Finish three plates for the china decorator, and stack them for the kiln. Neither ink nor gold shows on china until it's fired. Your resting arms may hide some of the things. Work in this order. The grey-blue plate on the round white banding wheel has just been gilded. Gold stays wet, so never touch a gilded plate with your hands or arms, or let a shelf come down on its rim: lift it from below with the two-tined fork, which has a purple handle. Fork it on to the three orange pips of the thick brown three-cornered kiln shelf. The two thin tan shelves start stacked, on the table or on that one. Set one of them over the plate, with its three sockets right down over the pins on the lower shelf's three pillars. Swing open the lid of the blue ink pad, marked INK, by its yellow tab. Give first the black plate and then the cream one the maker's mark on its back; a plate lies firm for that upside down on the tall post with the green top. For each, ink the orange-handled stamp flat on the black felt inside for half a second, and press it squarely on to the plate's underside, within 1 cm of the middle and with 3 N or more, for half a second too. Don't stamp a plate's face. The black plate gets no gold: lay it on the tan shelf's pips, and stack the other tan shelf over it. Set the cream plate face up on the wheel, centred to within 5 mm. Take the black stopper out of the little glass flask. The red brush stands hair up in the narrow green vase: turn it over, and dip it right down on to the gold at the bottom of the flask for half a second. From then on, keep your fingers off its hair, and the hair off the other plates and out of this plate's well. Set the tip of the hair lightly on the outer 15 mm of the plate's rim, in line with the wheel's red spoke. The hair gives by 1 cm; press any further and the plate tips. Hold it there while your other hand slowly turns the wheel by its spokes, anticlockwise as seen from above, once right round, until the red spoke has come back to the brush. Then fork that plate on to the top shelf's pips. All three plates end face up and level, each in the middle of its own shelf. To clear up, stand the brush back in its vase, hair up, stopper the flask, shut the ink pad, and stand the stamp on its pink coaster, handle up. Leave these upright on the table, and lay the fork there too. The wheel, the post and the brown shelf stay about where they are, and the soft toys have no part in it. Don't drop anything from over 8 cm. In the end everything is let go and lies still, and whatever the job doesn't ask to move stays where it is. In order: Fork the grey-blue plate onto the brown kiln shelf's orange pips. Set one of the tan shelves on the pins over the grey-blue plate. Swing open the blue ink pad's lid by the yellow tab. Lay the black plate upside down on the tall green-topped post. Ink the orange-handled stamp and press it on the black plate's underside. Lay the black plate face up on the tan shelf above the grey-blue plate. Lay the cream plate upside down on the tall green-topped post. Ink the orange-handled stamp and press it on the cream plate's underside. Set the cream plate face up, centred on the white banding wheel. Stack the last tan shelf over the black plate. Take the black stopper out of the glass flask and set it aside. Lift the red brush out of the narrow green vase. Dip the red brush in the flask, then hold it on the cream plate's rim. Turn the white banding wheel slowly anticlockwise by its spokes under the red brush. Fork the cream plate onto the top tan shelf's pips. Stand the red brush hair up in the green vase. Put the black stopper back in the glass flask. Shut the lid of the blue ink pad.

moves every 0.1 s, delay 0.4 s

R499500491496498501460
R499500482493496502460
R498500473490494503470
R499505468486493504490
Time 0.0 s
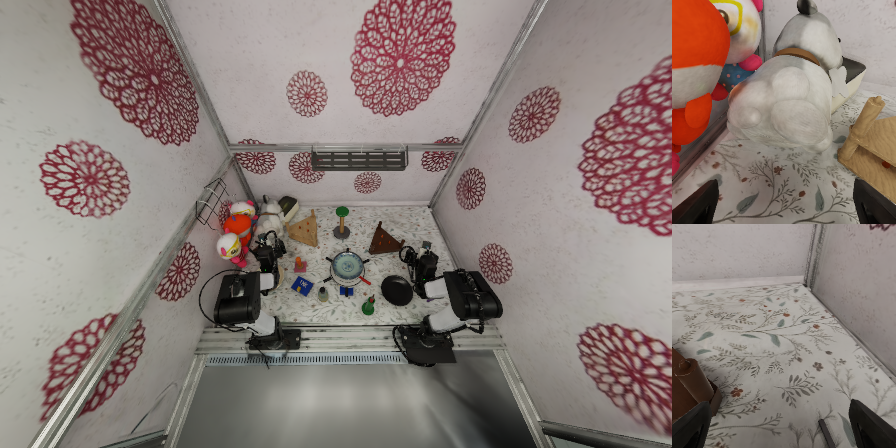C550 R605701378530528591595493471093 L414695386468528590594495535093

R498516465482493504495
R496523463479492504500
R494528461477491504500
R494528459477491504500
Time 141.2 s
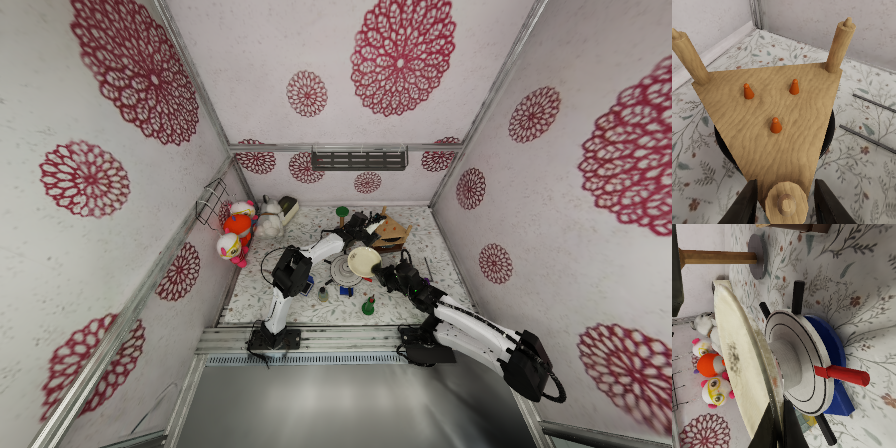C550 R539690344444553564535585460004 L550683389574552542550499414039

L498490500
L491487496
L484485492
L474474485502501498500
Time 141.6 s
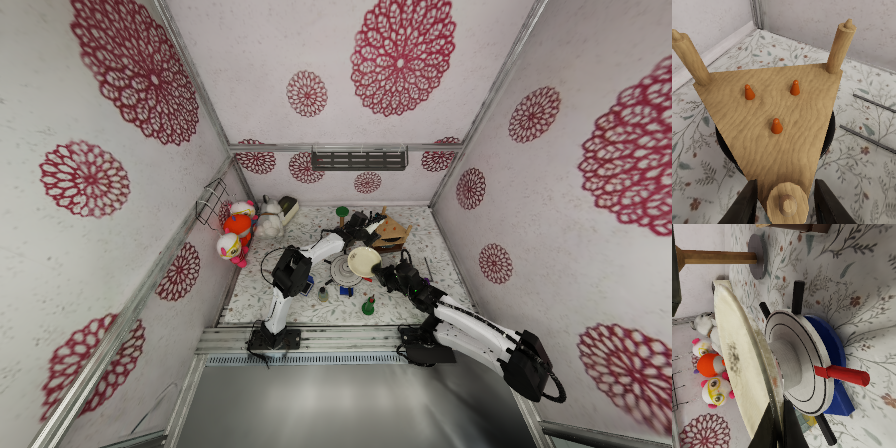C550 R539690344444553564535585460004 L550683389574552543551499414039

L468468479502501498500
R490494504502497501496 L454479472497498503508
R480488508504493502496 L445493465492496508508
R476490516505492500496 L437518455485492516505
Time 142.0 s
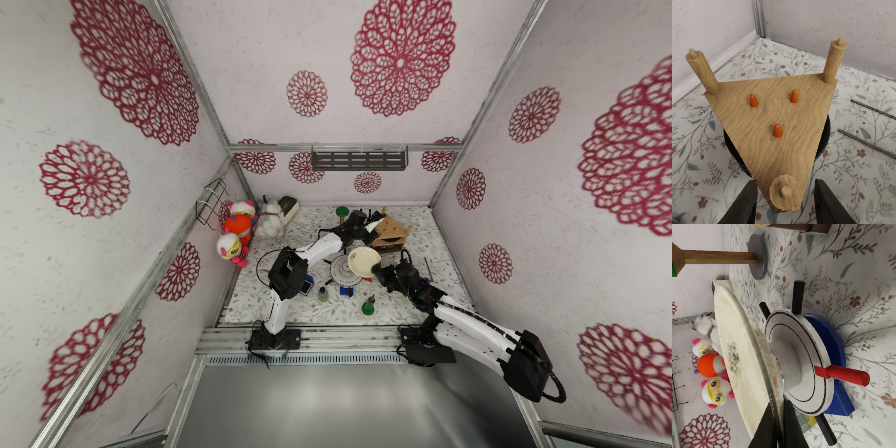C550 R539690344444553564535585460004 L548676387575550544551500414039

R473488523507492499496 L431539449479488522500
R469486521507490500496 L428548447477486525500
R467482516507488501496 L425548445476485525500
R461480502506485505496 L425544444476484524500
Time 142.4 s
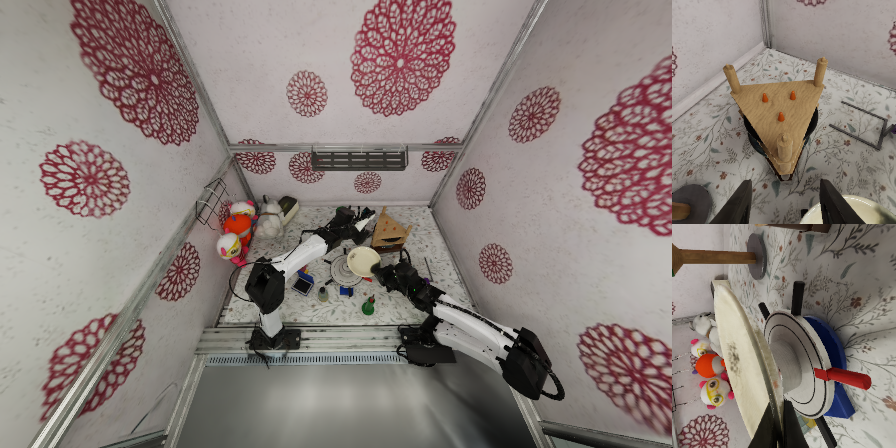C550 R538691345444554563536584460004 L534662378574548547554501416047

R456480489505482508496 L424541443477484524500
R467493489504486507496 L430540447478485523500
R482505496504492505496 L435540451478486522500
R493513501503497503496 L451539464481489518500
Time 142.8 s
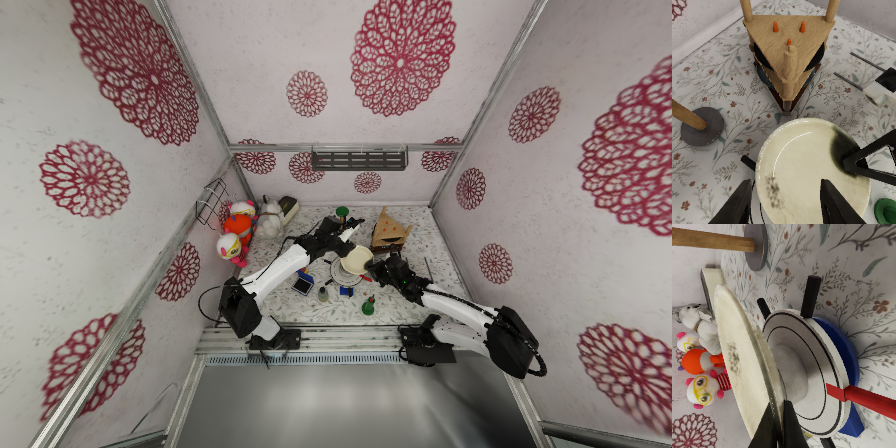C550 R531693350442556559542583463004 L513667362557568546564499423047

R498518500501498500496 L464537474484492515500
R497509500 L477531485488494511500
R495499502502498502496 L485525491491496508500
R495496502503498502496 L490520494493497506500
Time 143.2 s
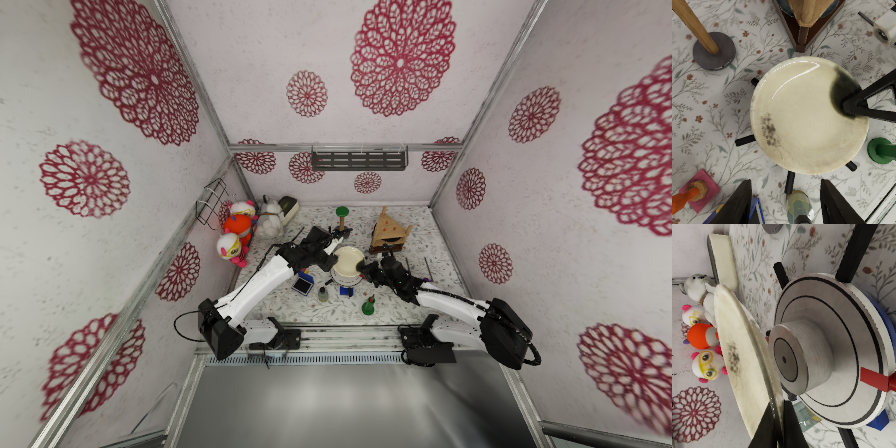C550 R523693347433552553542586470004 L494671347540582541573499432047

R496498501 L492518496494498505500
R497500500 L493517496494498505500
R498501500 L493517497495498505500
R498501500 L495516497495499504500
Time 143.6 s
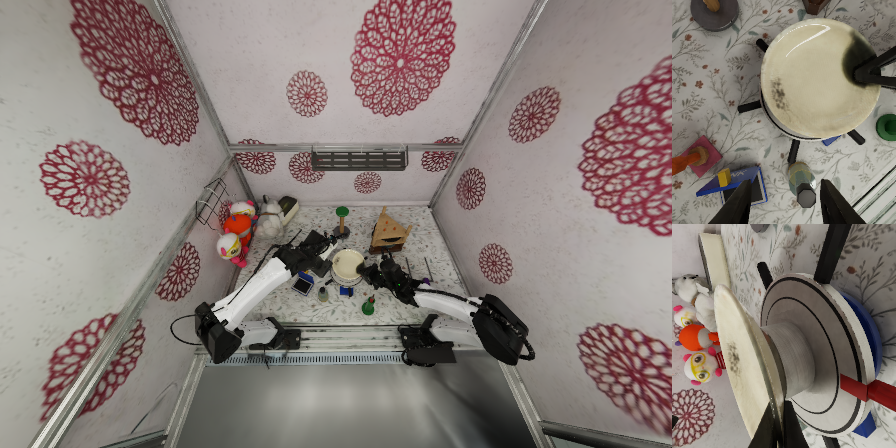C550 R523697347433552553542585469004 L488675343532587537576499435047

L496513498496499503500
L499507500
hold
hold
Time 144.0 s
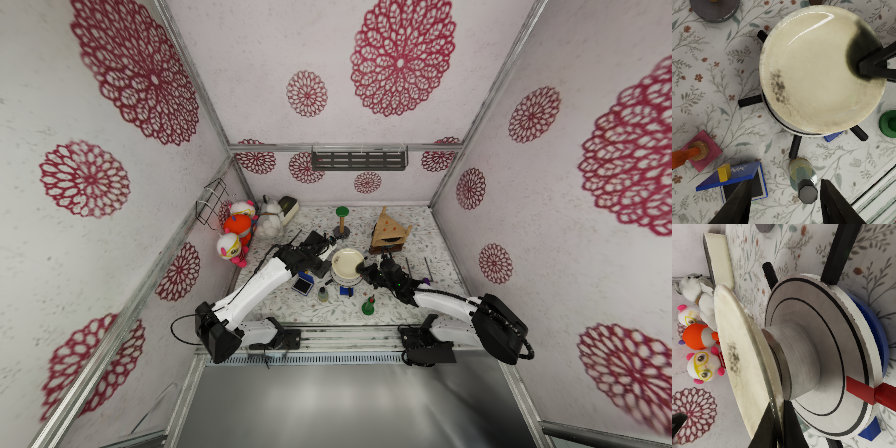C550 R523696347432551553542586471004 L487677342530589535577499436047

hold
hold
R500502499
R500504499498500499496
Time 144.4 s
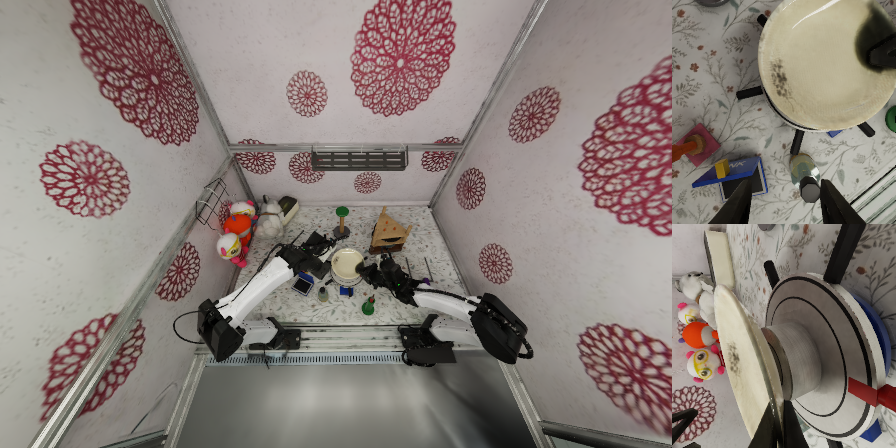C550 R523696347432551553542586472004 L486680342527591532578499437047

R500504499
R500503499
hold
hold
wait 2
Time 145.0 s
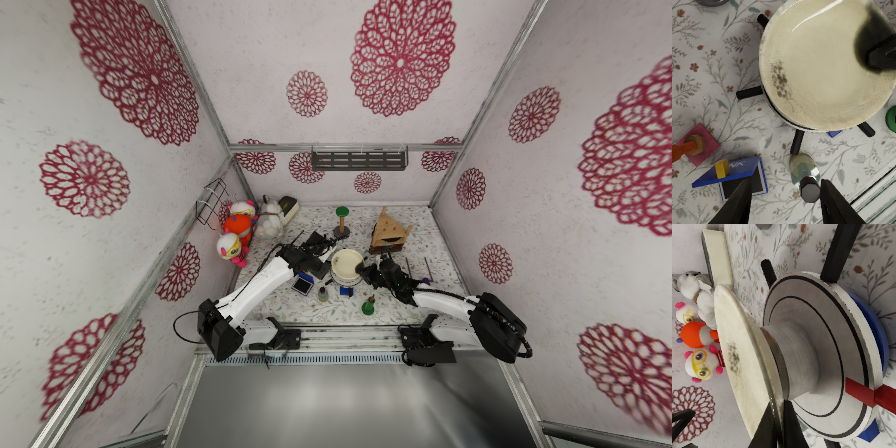C550 R523697347432551552542586471004 L486680342527591532578499437047

hold
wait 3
R500501500
R499502501500500500496
R499504501499500499496
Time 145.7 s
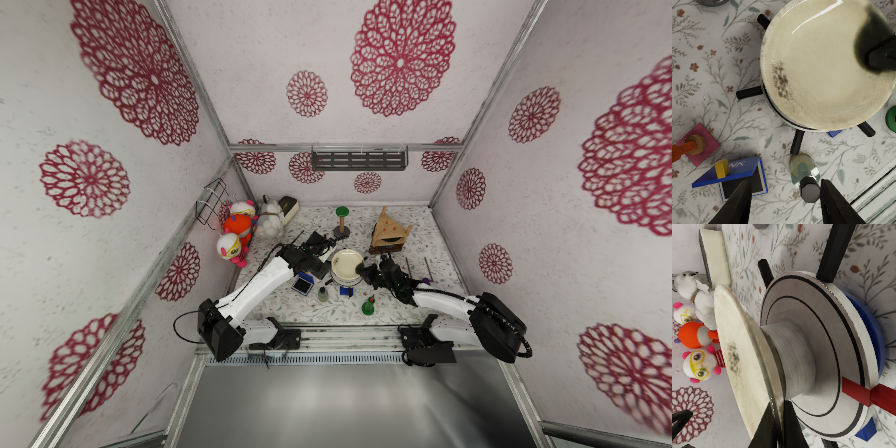C550 R523698347432552552543585471004 L486680342527591532578499437047

R500505501
R499502501
R500502501
R500502500
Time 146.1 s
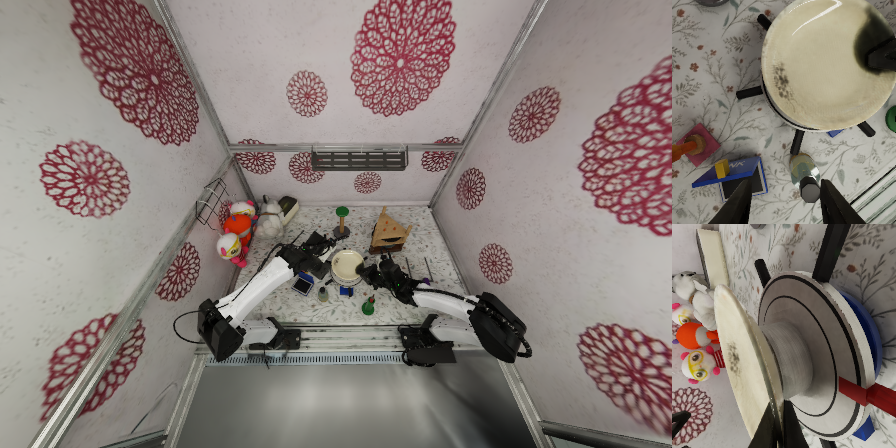C550 R523698347433553552544585470004 L486680342527591532578499437047

R500502500
R500502500500500499538
R500502500500500499538
R500502500500500499525
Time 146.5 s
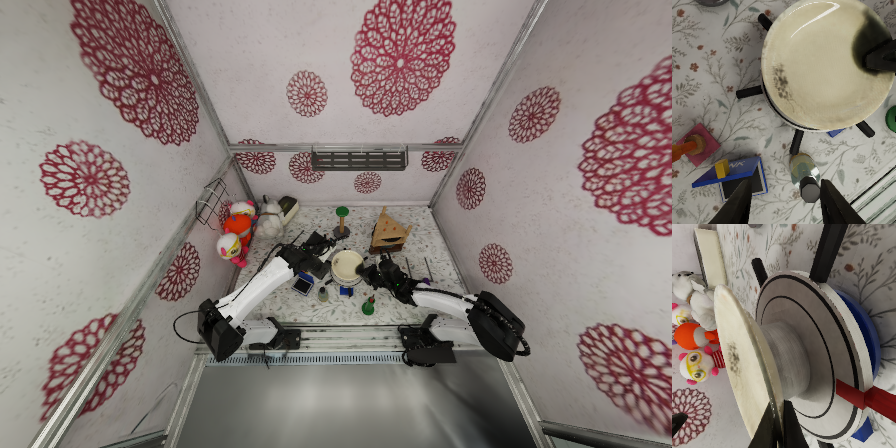C550 R523699347433553551544585469004 L486680342527591532578499437047

hold
hold
hold
hold
hold
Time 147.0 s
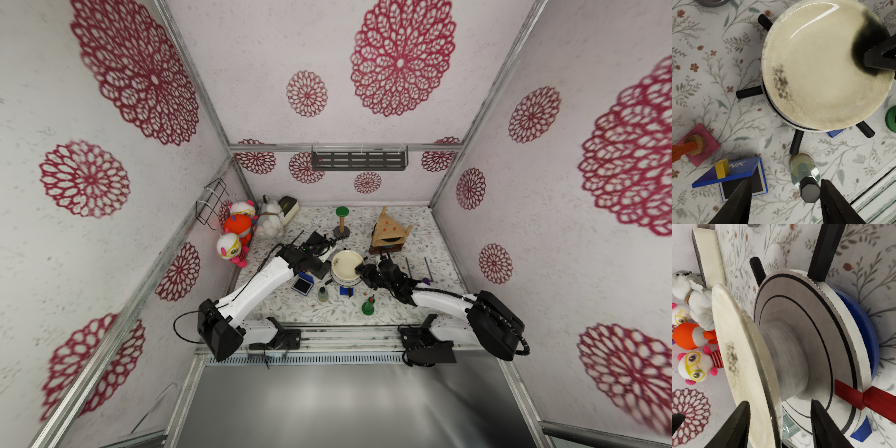C550 R523699347433554551544584469041 L486680342527591532578499437047

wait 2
R505499497499500499500
R510498494
R515494490
R519490487
R519492487
R519498489498501498500
R515507491496501497500
R511511493496501497500
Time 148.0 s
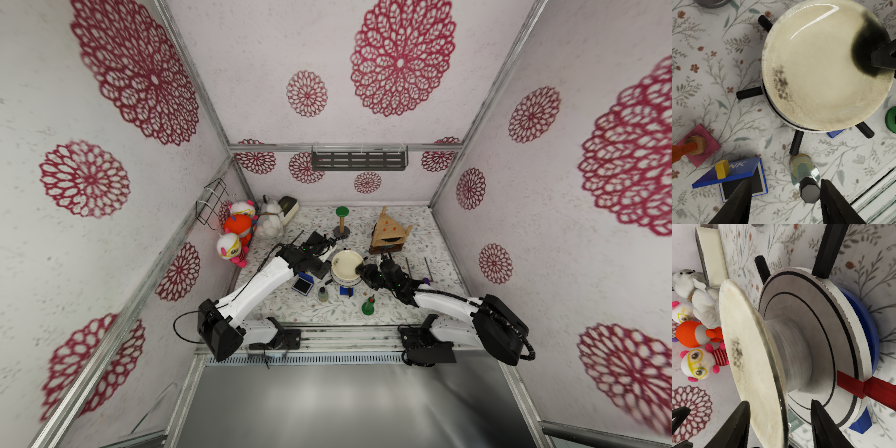C550 R524696345432552551543585471041 L486680342527590533578499437047

R509513495496501497500
R508512496497501497500
R508511496497501498500
R508510496497501498500
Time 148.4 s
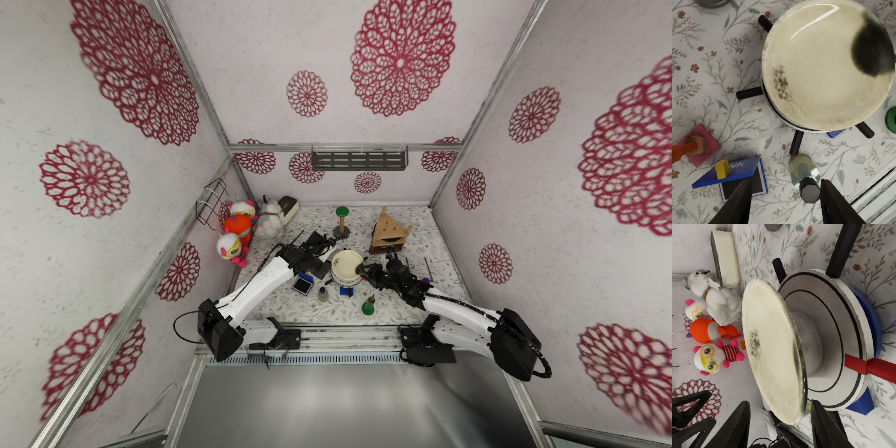C550 R526691343431550553542586472041 L486680342527590533578499437047

R506508497
R503503499
hold
hold
